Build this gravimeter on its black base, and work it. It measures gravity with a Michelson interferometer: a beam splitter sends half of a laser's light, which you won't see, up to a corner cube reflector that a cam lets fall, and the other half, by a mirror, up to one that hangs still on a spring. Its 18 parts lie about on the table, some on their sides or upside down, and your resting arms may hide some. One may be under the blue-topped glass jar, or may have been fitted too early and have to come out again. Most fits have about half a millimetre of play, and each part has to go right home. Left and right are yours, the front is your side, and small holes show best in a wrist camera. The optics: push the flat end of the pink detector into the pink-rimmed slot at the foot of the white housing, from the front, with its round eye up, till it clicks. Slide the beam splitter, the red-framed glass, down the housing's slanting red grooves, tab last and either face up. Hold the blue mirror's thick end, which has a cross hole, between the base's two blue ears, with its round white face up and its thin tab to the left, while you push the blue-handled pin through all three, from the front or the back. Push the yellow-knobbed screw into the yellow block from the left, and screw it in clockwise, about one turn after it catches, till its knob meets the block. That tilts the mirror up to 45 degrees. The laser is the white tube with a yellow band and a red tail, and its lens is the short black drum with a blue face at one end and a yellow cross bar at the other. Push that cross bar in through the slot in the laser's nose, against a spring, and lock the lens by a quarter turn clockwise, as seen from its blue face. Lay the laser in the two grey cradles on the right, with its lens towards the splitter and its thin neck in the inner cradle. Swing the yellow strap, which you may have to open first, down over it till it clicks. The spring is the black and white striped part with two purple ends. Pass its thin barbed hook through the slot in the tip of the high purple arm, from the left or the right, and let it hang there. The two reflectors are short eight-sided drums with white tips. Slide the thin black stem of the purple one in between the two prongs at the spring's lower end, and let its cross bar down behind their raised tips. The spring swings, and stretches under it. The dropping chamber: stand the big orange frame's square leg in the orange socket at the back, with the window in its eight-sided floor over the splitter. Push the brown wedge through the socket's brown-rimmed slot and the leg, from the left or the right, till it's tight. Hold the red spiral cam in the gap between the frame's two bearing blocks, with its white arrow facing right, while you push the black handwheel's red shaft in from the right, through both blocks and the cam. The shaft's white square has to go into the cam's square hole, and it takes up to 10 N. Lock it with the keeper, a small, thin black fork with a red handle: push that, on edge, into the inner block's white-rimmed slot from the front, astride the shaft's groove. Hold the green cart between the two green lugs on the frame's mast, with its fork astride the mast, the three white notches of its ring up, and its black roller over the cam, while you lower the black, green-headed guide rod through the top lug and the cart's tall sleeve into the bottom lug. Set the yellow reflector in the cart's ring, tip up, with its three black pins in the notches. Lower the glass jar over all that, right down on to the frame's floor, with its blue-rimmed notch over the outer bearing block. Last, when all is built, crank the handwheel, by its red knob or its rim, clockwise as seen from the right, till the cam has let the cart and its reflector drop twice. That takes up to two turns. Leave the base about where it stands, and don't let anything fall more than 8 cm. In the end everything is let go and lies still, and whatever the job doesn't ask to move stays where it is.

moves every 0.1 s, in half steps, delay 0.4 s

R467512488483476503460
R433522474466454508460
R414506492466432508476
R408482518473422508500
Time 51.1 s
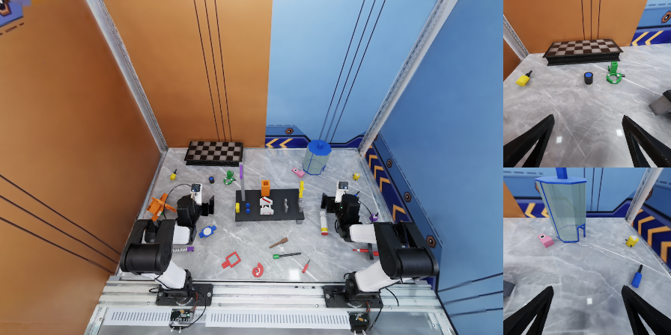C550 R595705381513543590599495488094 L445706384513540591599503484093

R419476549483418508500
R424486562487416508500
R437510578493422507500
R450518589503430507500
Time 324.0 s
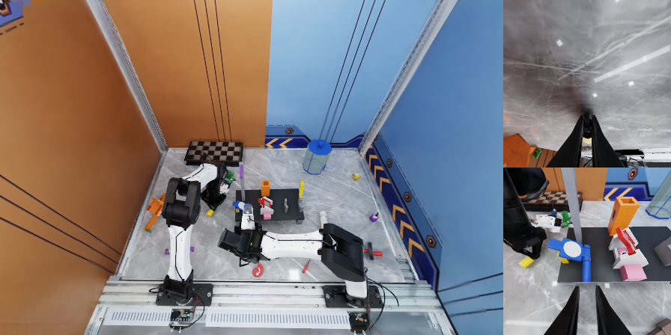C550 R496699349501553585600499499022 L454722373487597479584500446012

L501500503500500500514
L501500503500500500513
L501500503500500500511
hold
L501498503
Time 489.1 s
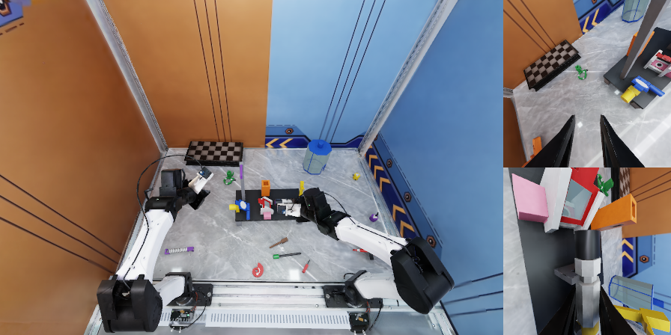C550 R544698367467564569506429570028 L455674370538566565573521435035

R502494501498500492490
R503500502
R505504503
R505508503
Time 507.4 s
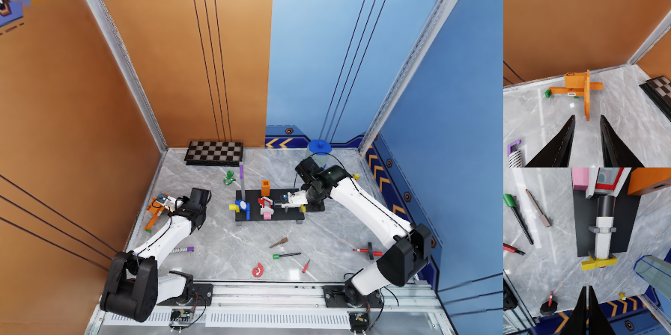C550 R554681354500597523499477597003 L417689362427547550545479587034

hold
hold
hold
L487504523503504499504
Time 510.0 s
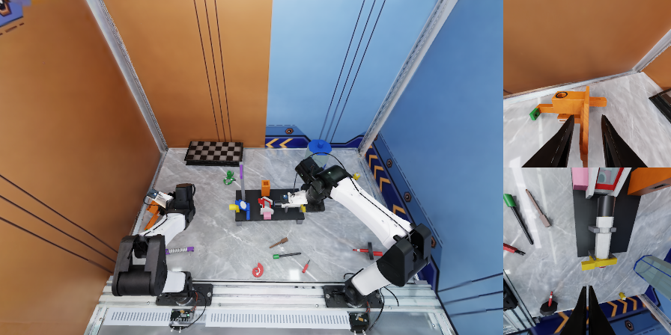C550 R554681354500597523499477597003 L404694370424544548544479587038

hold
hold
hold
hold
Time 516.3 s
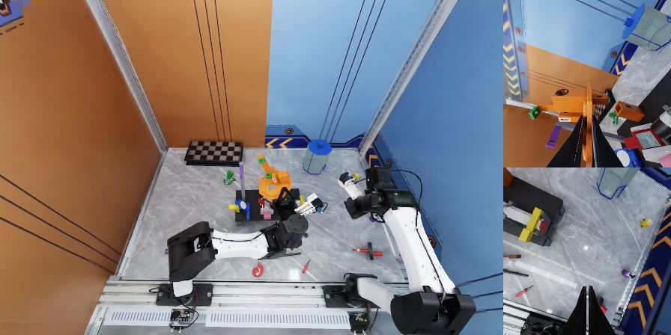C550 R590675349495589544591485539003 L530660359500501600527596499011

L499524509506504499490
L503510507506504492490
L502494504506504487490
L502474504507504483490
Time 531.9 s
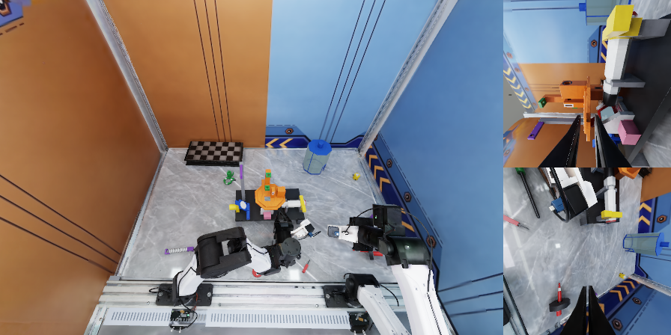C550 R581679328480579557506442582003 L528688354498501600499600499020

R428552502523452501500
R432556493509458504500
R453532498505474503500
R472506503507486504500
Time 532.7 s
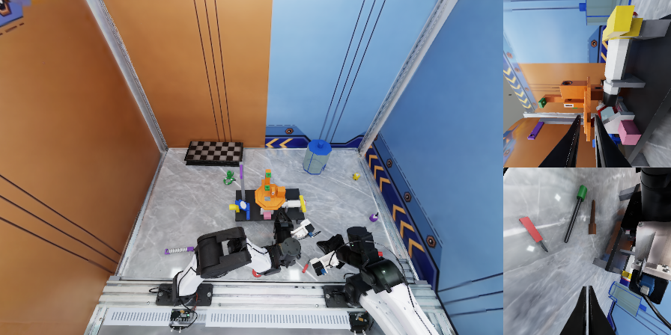C550 R563701324452568555462427557003 L528688354498500600499600500020

R493496503
R494498501
R496500499
hold
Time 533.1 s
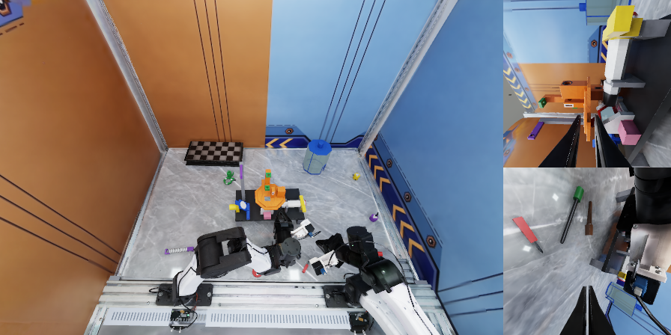C550 R562700325451567556462426555003 L528688354498500600499600500020

hold
hold
hold
L490492486493502517500
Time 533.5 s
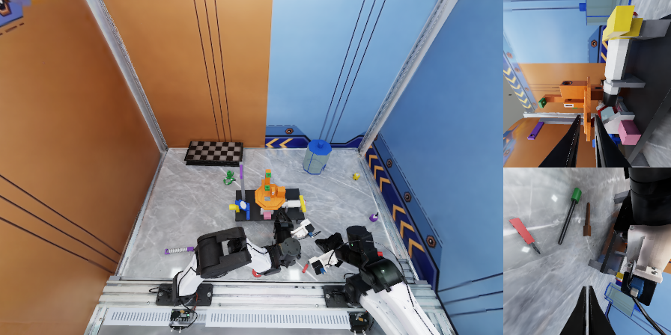C550 R562699325450566556463425555003 L528688354498500600499600500020

L479482474488504533500
L455454460484508538500
L434428451483510532500
L403430454480510523500
L384448461477510520500
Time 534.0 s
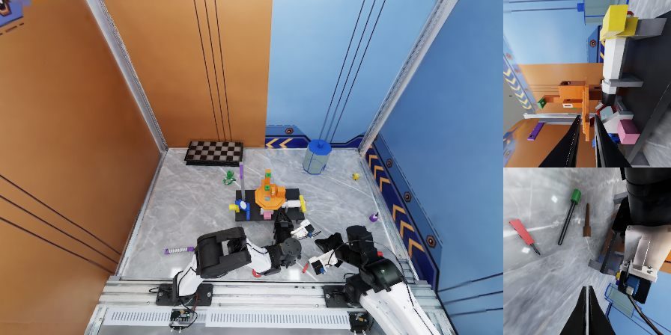C550 R561699325449566556463425555003 L528689353498502600495600498020

L360482475470506516500
L347502484464502510500
L343524493458494501500
L340540501456488494500
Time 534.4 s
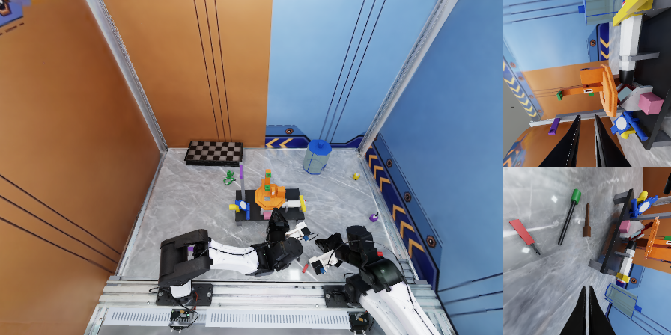C550 R561699325449566556463425555003 L519674347503509600487599492020

R502508508485514487500 L350556505451480486500
R503514517466530475500 L361568503449476480500
R487512523453532459530 L380570503447470471500
R477500530451536448530 L392568502447468464500
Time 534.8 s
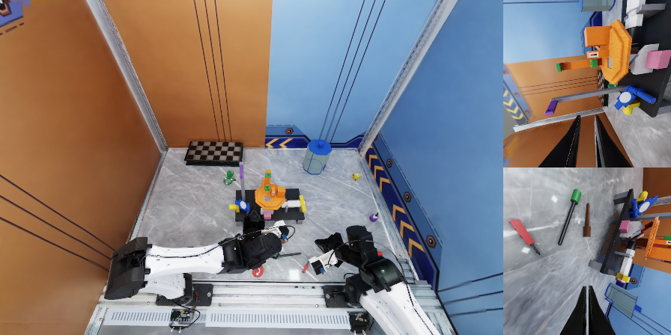C550 R561699325449566556463425555003 L499668345505523597491597478020

R460502534453534441516 L411558514453464456500
R453508531455534438500 L428544524457464449500
R449518529461536440500 L445522550468466444500
R449522521466534443500 L456500572479468442500
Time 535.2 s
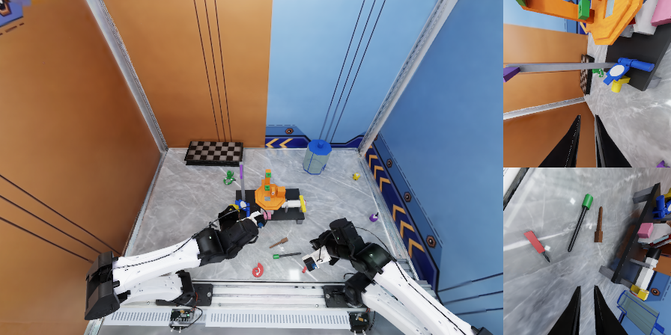C550 R557703325461583540455445571025 L478674348495544590510590456020

R452522521474530453500 L458486597491474448500
R457522521481526461500 L462474614502480453500
R486510510489518473500 L455466617512486465500
R510498499493510481500 L452458615517492475500
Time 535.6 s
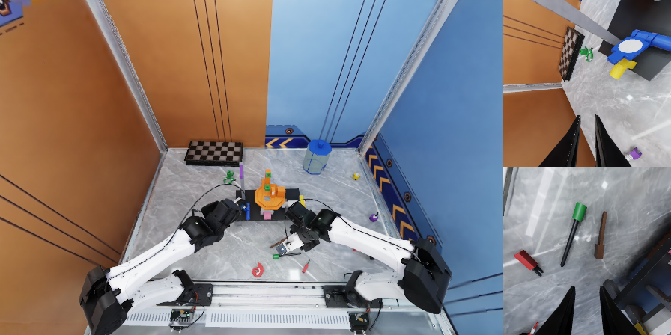C550 R543706331492598518452481586033 L464680355488563577541574446020

R527490492497506486500 L449462593517494485500
R526488493499502487500 L446468577514494493500
R521488497499502490500 L467476545511498495500
R520488499499500490500 L486478524508502498500
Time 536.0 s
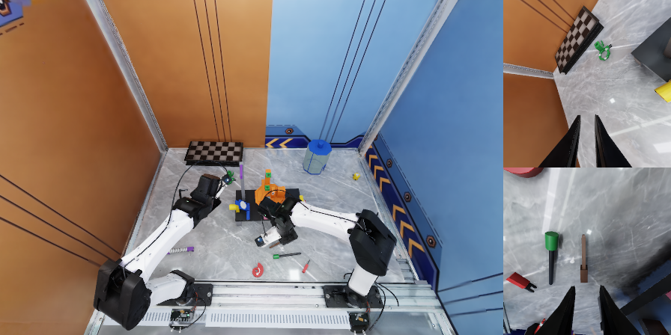C550 R532711335507599507460496592033 L454679373487567573565561455020

R516488498500500493500 L502480508507506500500
R512492501 L502480504506506499500
R507496500 L501482503506504499500
R504496501 L499482502
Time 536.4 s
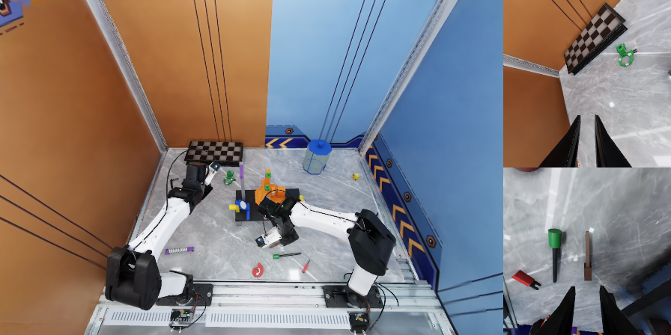C550 R534711334510599506462498592033 L446677384485565575570560462020

L496484502
L497484501
L498486499
L498488499
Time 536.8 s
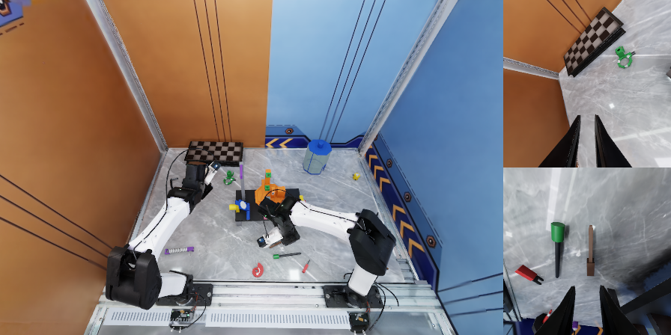C550 R535710334513599506462500592033 L446677385487565575570560461020

L498492499
hold
hold
hold
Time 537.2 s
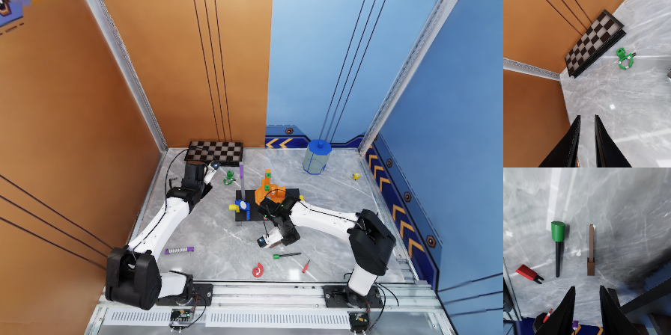C550 R535710333514599506462500592033 L446676385488564576570560461020

hold
hold
R496520509502498501508
R496536517503498502508
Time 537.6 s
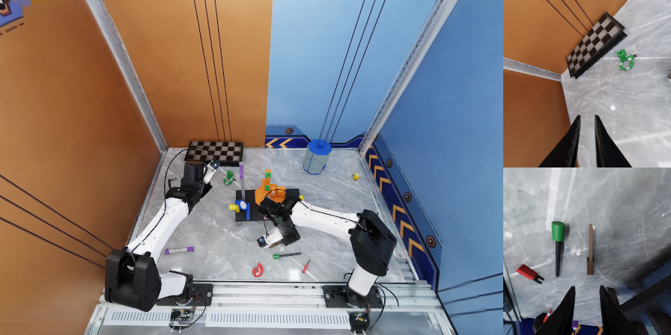C550 R535710334513599506462499592033 L446675385488563577570560462020

R495544518504498505500
R503552514
R507552512
R507550507498500496500
R507544504
R509542501494500494500
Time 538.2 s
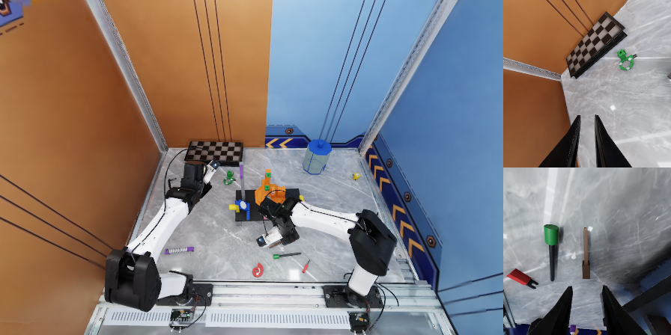C550 R534712335510599509461496592041 L446675385488563577570560462020

R514542497494500494500
R518542495494500491500
R521544495492500490500
R518540495494500491500
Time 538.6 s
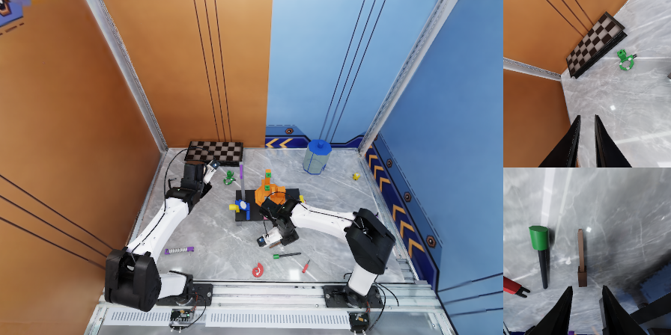C550 R534715336509599510461495592041 L446675385488563577570560462020

R517536497494500491500
R515530496494500494500
R512528496494500494500
R512526496494500494500
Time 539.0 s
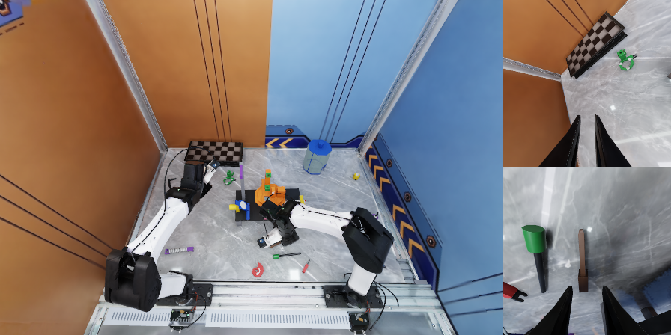C550 R535718336510599509461496592041 L446675385488563577570560462020

R512526496494500494500
R512526496494500494500
R511522495494500494500
R508514496
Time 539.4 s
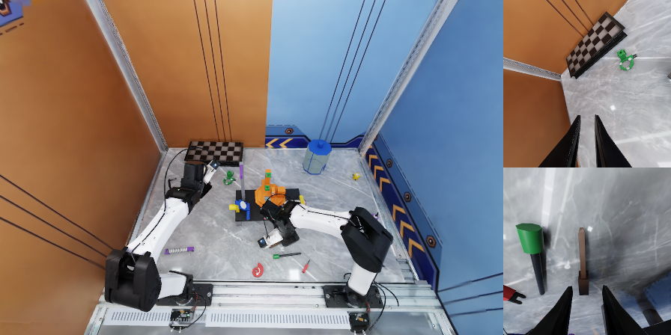C550 R535719336510599509461496592041 L446675385488563577570560462020

R501504498
hold
hold
hold
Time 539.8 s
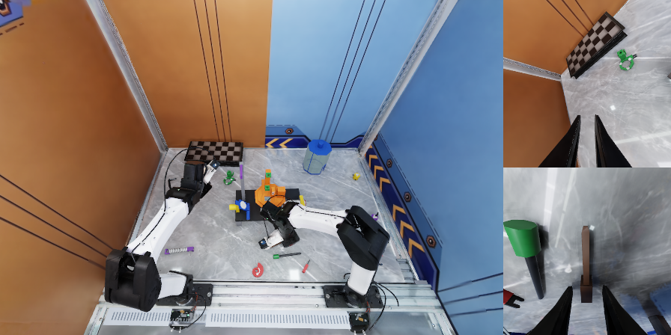C550 R537721336513599506461499592041 L446675385488563577570560462020

R500500500500500500460
R500500500500500500460
R500500500500500500483
R500500500500500500489
R500500500500500500489
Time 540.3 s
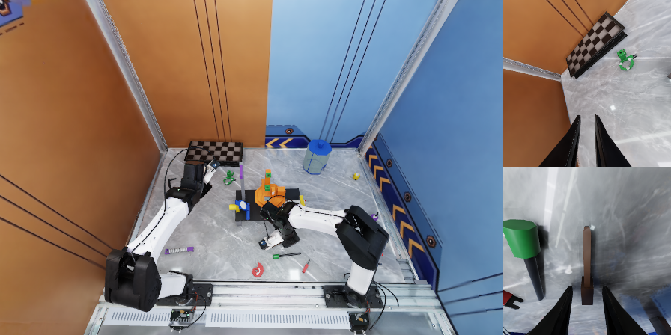C550 R537722336513599506461499592029 L446675385488563577570560462020

R500500500500500500489
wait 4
R500472500
R501444498
R510416492497506501490
R518396488496510502490
R533378491498518506490
R546372492499526509490
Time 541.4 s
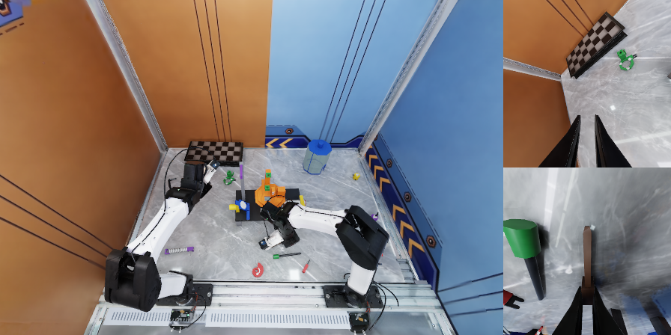C550 R537721336514599506461500592012 L446675385488563577570560462020

R560368504501538513490
R570368514504544515490
R584382525507552514490
R591398533508554513490
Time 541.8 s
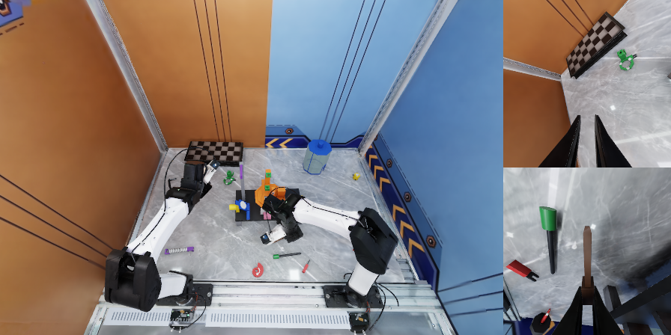C550 R540709337513599505465499594012 L446675385488563577570560462020

R599426543508556510490
R600444553509558508490
R599474564507556504490
R598494573506552502490
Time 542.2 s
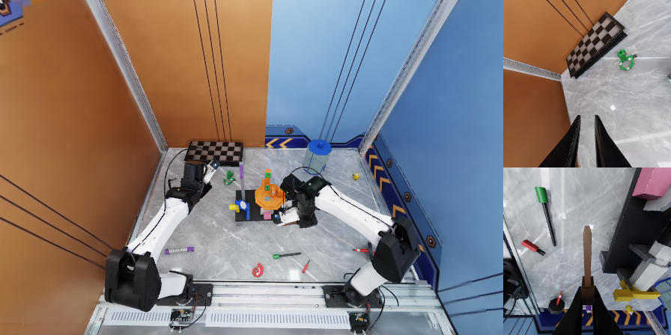C550 R551691343508599508488493599012 L446675385488563577570560462020

R594530583503546499490
R592554589501542498490
R585574589501536498490
R581584591502532497490
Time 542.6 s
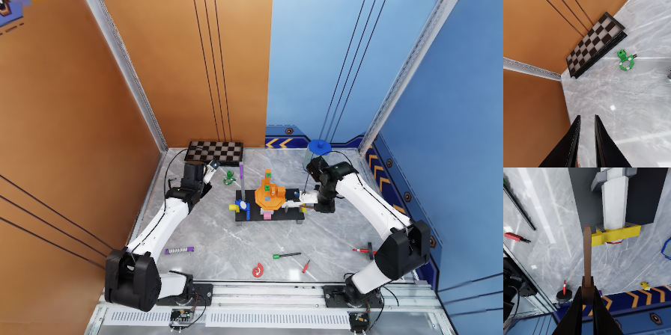C550 R570684353509599509519490598012 L446675385488563577570560462020

R568588577501524498490
R559586566501520498490
R539574546501514498490
R528564531500508500490
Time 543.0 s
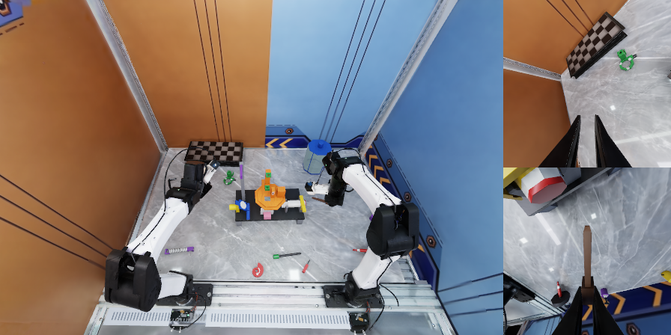C550 R586696363512599499542496591012 L446675385488563577570560462020

R512554522
R504554515
R502546508
R499536509
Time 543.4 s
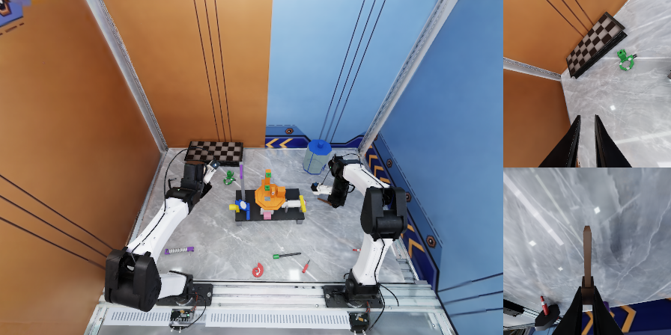C550 R595712370512599492552501586012 L446675385488563577570560462020

R501518510
R501508510
R500504507
R501504503
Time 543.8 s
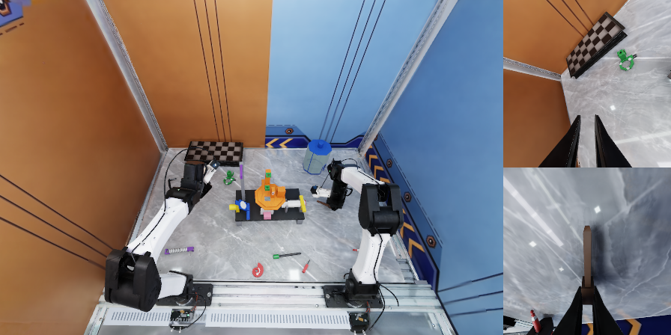C550 R597721371512599491552501585012 L446675385488563577570560462020

hold
hold
hold
hold
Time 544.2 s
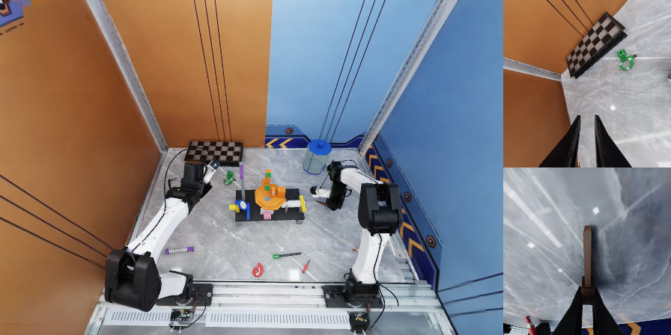C550 R597722372512599493552500585012 L446675385488563577570560462020

R500502500498502499514
R500502500498500499513
R500502500498500499511
hold
hold
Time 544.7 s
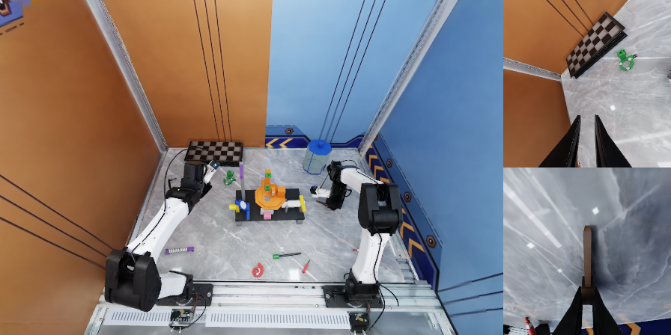C550 R597722372512599493552499585013 L446675385488563577570560462020

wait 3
R493474503
R489454505
R485432504502498504500
R487416505503498509500
R476410503513492535500
R465400505525484560500
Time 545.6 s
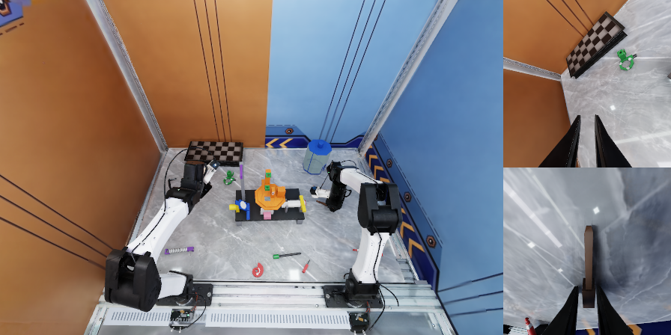C550 R597722372512599492552501585024 L446675385488563577570560462020

R472398510543484580509
R483402515555486590509
R494428513564488591505
R500446517572488590500
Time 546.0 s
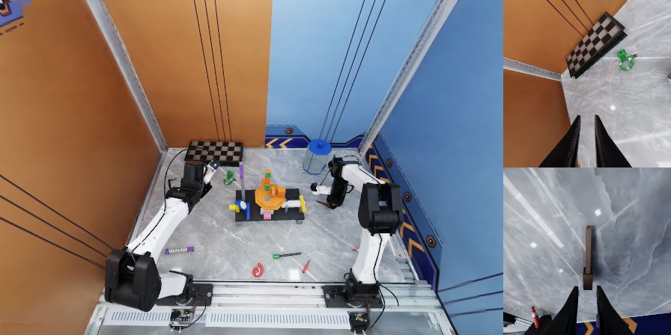C550 R596716373506600493551503586024 L446675385488563577570560462020

R507474512573492578500
R512488511572496568500
R507506500556500552500
R506520492541504542500
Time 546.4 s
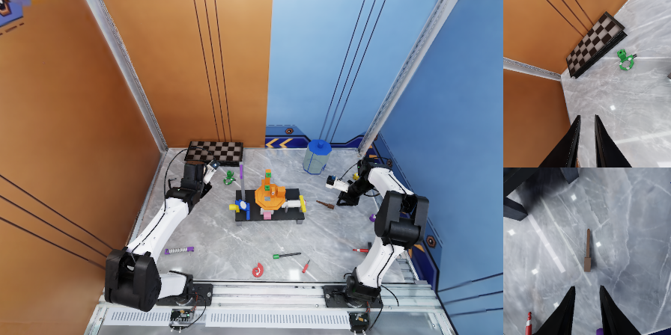C550 R599707372467593514550505586033 L446675385488563577570560462020

R497510501527500528500
R490498508519498518500
R489478519518496510500
R490474518516498508500
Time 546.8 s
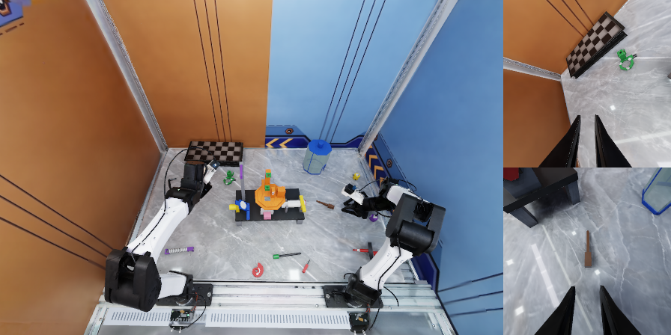C550 R604712367442573535554502584033 L446675385488563577570560462020

R489476512512498508500
R489478512509498508500
R492482509507498507500
R496484507505500503500
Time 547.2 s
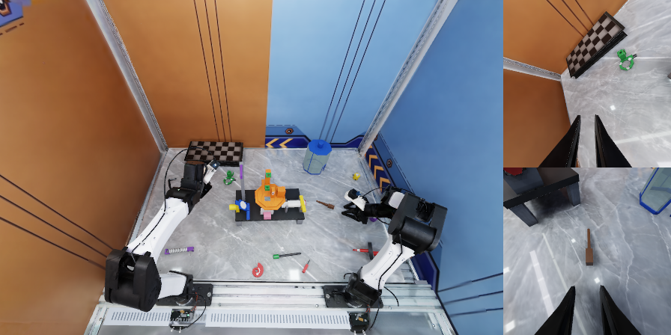C550 R605716366437567539554501584033 L446675385488563577570560462020

R499488504
R501492503
R501492503
R501494503
